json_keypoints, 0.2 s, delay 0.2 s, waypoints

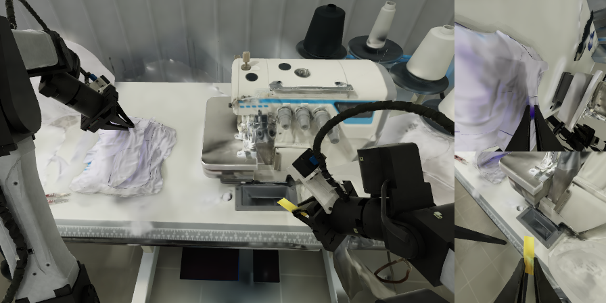R 198 -112 92, 48 52 -70, 73 -69 -1, 15. L 421 263 83, 20 -54 -82, 24 -78 58, 8. Camera -79 4 560, 66 3 -75, 4 -100 -1
{"right": {"points": [140.0, -175.2, 176.9, 185.0, -100.3, 92.7, 210.5, -124.4, 92.2]}, "left": {"points": [397.1, 328.6, 180.7, 424.2, 252.4, 90.8, 417.3, 274.5, 74.5]}}

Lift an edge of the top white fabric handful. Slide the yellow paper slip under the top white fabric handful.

{"right": {"points": [142.5, -112.9, 180.7, 202.4, -43.1, 102.9, 216.0, -58.0, 102.7]}, "left": {"points": [394.9, 326.7, 182.8, 421.7, 255.4, 89.6, 416.9, 271.2, 78.3]}}
